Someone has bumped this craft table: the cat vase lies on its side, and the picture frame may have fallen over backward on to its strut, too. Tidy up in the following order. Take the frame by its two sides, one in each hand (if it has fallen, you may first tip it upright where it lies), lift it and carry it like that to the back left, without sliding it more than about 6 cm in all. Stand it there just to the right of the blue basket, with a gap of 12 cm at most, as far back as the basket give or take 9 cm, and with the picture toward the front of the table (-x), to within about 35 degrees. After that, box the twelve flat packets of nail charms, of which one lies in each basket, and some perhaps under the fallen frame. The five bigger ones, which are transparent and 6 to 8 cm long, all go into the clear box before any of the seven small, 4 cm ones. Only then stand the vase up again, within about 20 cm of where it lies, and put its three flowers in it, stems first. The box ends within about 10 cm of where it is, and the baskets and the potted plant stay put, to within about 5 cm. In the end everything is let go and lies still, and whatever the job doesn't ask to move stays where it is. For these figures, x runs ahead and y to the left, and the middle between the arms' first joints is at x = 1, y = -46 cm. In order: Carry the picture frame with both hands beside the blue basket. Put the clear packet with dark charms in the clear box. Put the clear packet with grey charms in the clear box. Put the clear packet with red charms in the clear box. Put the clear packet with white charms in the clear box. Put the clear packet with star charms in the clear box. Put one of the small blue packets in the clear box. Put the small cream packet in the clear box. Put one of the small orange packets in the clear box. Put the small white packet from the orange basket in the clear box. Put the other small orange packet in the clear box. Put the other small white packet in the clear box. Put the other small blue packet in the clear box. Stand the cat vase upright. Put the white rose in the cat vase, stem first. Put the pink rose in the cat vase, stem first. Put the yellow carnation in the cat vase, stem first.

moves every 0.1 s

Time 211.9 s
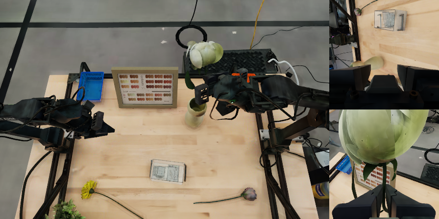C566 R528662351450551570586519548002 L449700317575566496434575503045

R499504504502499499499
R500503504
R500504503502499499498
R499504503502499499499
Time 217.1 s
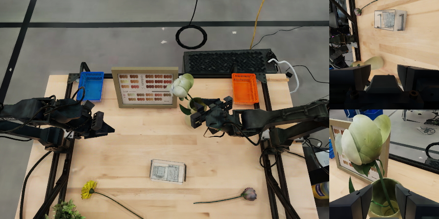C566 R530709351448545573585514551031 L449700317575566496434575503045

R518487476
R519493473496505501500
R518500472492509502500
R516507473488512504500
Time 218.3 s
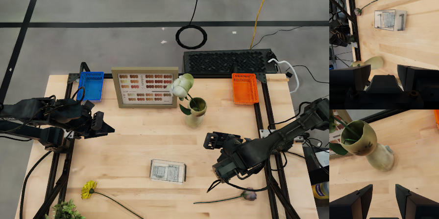C566 R547717321473570566592539496031 L449700317575566496434575503045

R513515475487513505500
R513514475486514504500
R512514475486514504500
R512515476486514504500
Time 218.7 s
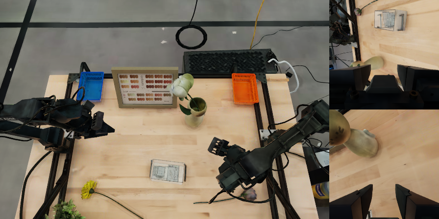C566 R552723311480580557586542472031 L449700317575566496434575503045

R512515476487514504500
R513515475487513504500
R513515475486513504500
R513515475486513504500
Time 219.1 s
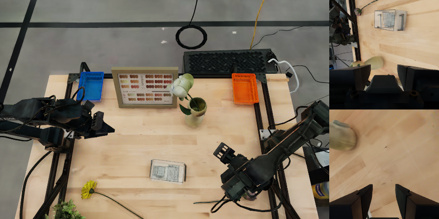C566 R557728302484587547578540452031 L449700317575566496434575503045

R512515475486514504500
R512514475486514504500
R512515475486514504500
R512514474486513504500
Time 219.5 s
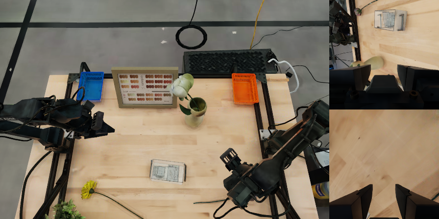C566 R562734291486594531562533428031 L449700317575566496434575503045

R512514475487513504500
R513515475487513504500
R513515475486513504500
R512515476486514504500
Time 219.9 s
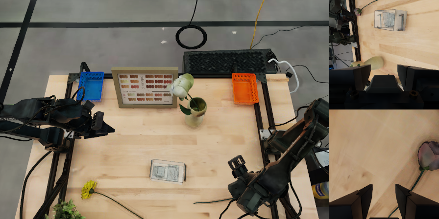C566 R567740281484597516545522413031 L449700317575566496434575503045

R512514475486514504500
R512515475487514504500
R512516475486513504500
R507519481489510503500
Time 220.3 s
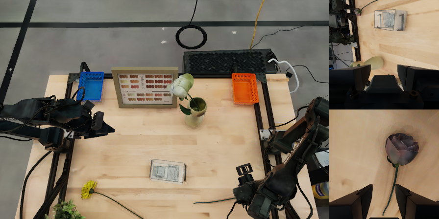C566 R571747272479598502527507404031 L449700317575566496434575503045

R503520488493507502500
R500518492496505502500
R501512495498503501500
R499509497
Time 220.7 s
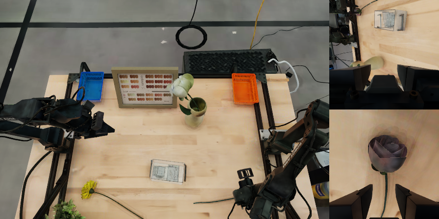C566 R572753268477597498520503402031 L449700317575566496434575503045

R498510499
R498509500
R499508500
R499507500
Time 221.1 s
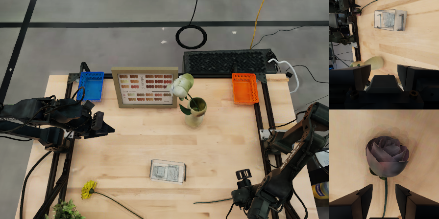C566 R571756268477597498520503402031 L449700317575566496434575503045

R499506500
R499505501
R499505501
R499505500
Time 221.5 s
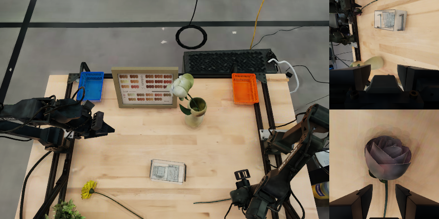C566 R570758268477597498520503402031 L449700317575566496434575503045

R500504500
R501502501
hold
hold
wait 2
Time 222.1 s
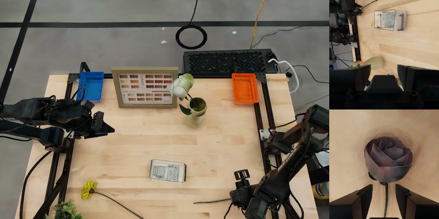C566 R570759268477597498520503402031 L449700317575566496434575503045

R500500500499500500469
R500500500500500500469
R500500500500500500482
hold
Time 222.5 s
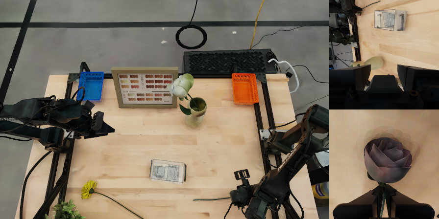C566 R570759268477597498520502402001 L449700317575566496434575503045

hold
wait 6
R499484502501499500500
R498468505502497501500
R492463515507492502500
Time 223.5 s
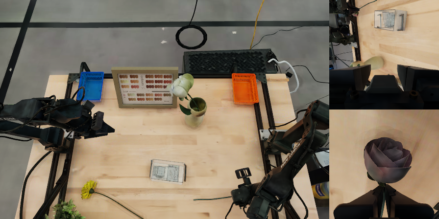C566 R570751270477597499523505403001 L449700317575566496434575503045

R489467524512488503500
R486469527514486504500
R487471527514485504500
R487472528514485503500
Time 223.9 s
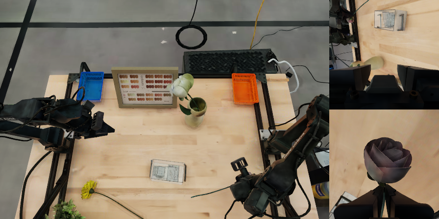C566 R564739280472595511541523412001 L449700317575566496434575503045

R487472528514485503500
R486471527514485504500
R486471527514486504500
R492483517508492502500
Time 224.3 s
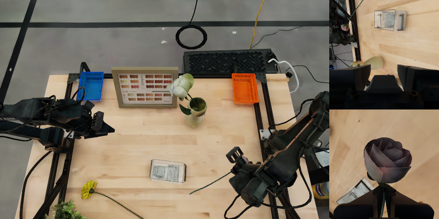C566 R559728290465591522556539427001 L449700317575566496434575503045

R497494506502497501500
R500499500
hold
hold
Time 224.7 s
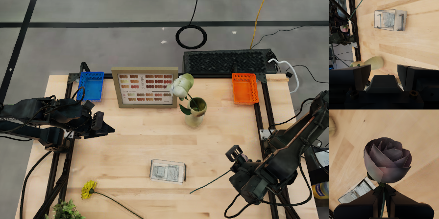C566 R559728291464591522557540428000 L449700317575566496434575503045

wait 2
R494488510506494501500
R489478522511489503500
R487472528514485504500
R487472528514485503500
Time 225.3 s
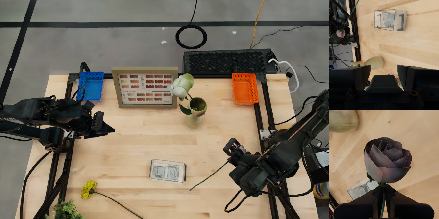C566 R555719299457586528566551444000 L449700317575566496434575503045

R487471528515485502500
R487471528515486502500
R487471529515487500500
R487471529516488497500
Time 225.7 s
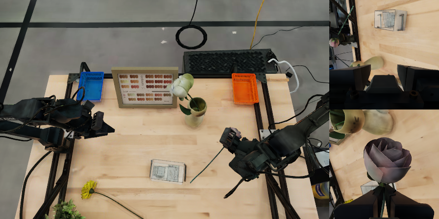C566 R549708310451580535574559469000 L449700317575566496434575503045

R487471529516489495500
R487471529517490493500
R487472527517492491500
R489474526517493490500
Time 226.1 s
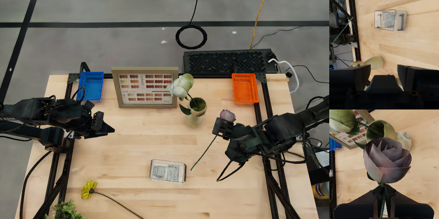C566 R544696321454576546583555493000 L449700317575566496434575503045

R489475526516494489500
R489474526516495489500
R489475526516495489500
R489475525517495489500
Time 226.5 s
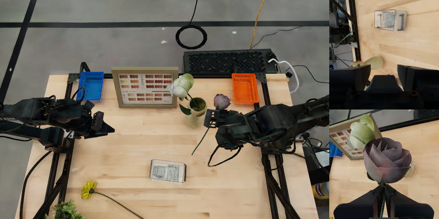C566 R540687330460572557590544508000 L449700317575566496434575503045

R488475526517495489500
R488475525517494489500
R489474526516495489500
R489474526516495489500
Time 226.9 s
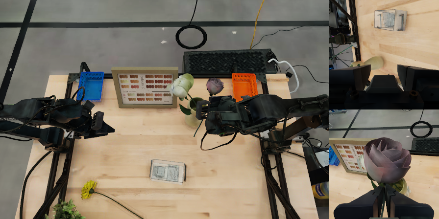C566 R534676342466562570594524525000 L449700317575566496434575503045

R489474525516495489500
R488474525517494488500
R488474525517494489500
R488475525516495489500
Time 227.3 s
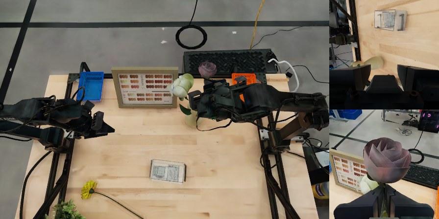C566 R529666352468550580593502536000 L449700317575566496434575503045

R492487518511497492500
R496498509506498496500
R498505504503499498500
R499504504502499498500
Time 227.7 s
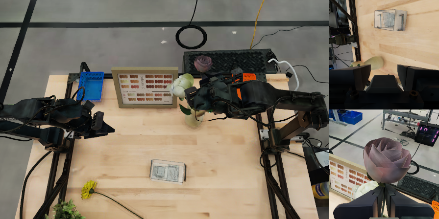C566 R527664356468545583592493539001 L449700317575566496434575503045

R499504504502499498500
R498503504502499498500
R498503503502500498500
R499502501
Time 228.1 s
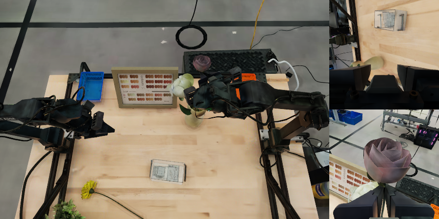C566 R527665357468544584591490539001 L449700317575566496434575503045

hold
hold
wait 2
R500509500
R499516500
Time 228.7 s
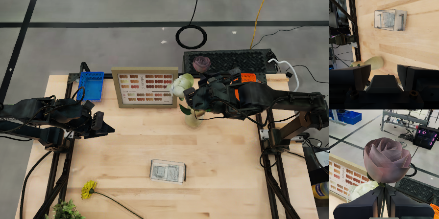C566 R527668357469544584591490539001 L449700317575566496434575503045

R499521500
R500521500
R499524500
R499525500
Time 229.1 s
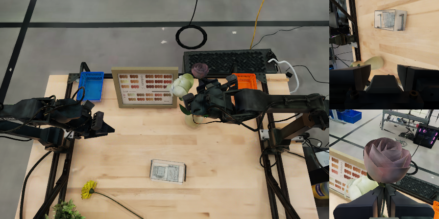C566 R527677357469544584591490539001 L449700317575566496434575503045

R499527500
R499528499
R499530499499500500500
R499531498
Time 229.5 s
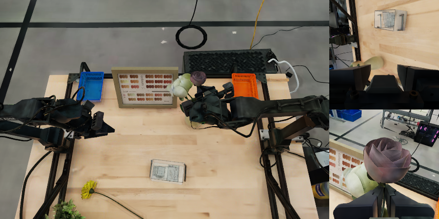C566 R527689357469544584591490539001 L449700317575566496434575503045

R499533498
R499533498
R500520498
R500517499
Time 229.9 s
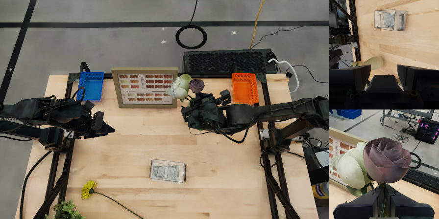C566 R527699356469545584591490539001 L449700317575566496434575503045

R500518499499500500500
R500519499
R499512499
R500511499
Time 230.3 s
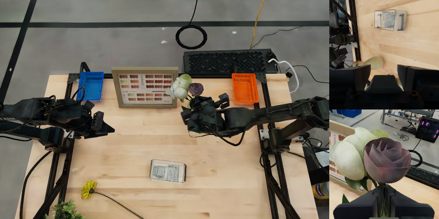C566 R527705356469545584591490539001 L449700317575566496434575503045

R500510499
R500510499
R500507499
R500505500
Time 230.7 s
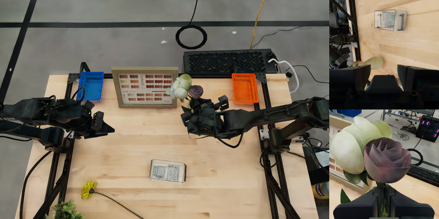C566 R527709355469545583591490539001 L449700317575566496434575503045

R500505500
R500505500
R500505500
R499505499
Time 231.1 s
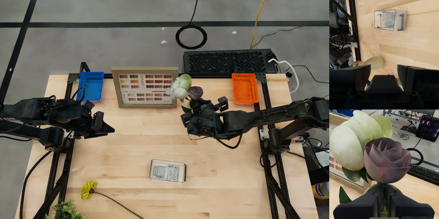C566 R527711355469545583591490539001 L449700317575566496434575503045

R500503499
hold
hold
hold
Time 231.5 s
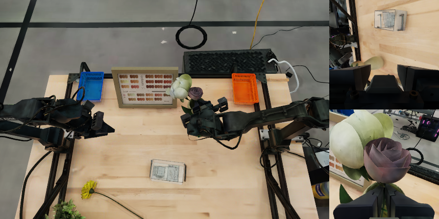C566 R527711355469545583591490539001 L449700317575566496434575503045

R500500500499500499526
R500499500499500500526
R500499500500500500519
hold
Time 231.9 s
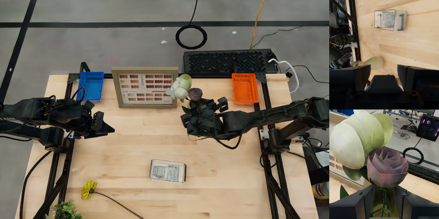C566 R527711355469546583591490539025 L449700317575566496434575503045

hold
hold
hold
R503496493
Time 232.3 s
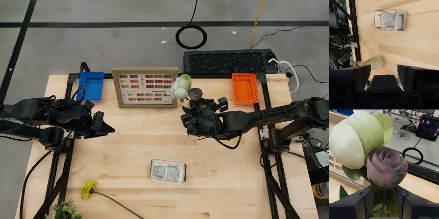C566 R527711355469546583591490539026 L449700317575566496434575503045

R505492485
R509488478
R511486475
R519491482496501504500
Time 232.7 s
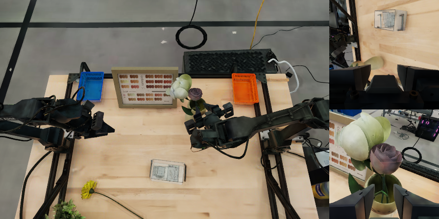C566 R531706346469546583592491539026 L449700317575566496434575503045

R526496491493502507500
R529504502491503508500
R529509509490503508500
R529511513490503509500
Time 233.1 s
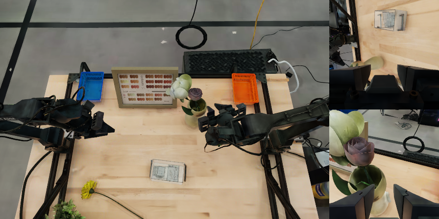C566 R542707347467552579593506535026 L449700317575566496434575503045

R529510512490503509500
R529510512490503509500
R529510513490503509500
R529510513490503509500
